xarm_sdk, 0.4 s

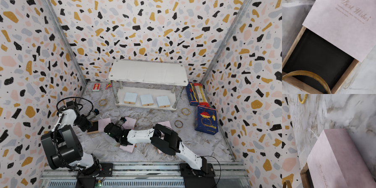R 268 268 47, 64 57 -52, -27 -46 -84, 1. L 250 384 81, 17 -17 -97, -70 -72 0, 4. Camera -117 52 870, 64 -2 -77, -1 -100 2
right.set_servo_cartesian([267.9, 267.5, 46.9, -121.6, -7.9, -43.4])
right.set_gripper_position(13)
left.set_servo_cartesian([249.6, 384.1, 81.4, 179.8, -13.6, -44.2])
left.set_gripper_position(34)

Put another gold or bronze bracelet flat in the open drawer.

right.set_servo_cartesian([261.8, 256.1, 19.9, -126.4, -9.6, -41.9])
right.set_gripper_position(26)
left.set_servo_cartesian([243.6, 377.5, 83.3, 181.0, -13.9, -45.8])
left.set_gripper_position(0)
